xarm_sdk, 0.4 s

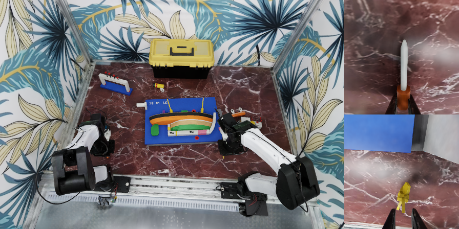R 160 -227 58, 1 0 -100, 16 -99 0, 19. L 130 332 17, -11 -1 -99, 10 -99 0, 13. Camera -179 10 979, 50 2 -87, 5 -100 1
right.set_servo_cartesian([159.5, -227.4, 57.8, 180.0, -0.6, 9.3])
right.set_gripper_position(176)
left.set_servo_cartesian([130.2, 331.9, 16.5, -179.9, 6.1, 6.0])
left.set_gripper_position(118)

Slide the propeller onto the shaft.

right.set_servo_cartesian([161.4, -226.5, 45.2, 180.3, -0.2, 9.4])
right.set_gripper_position(179)
left.set_gripper_position(0)
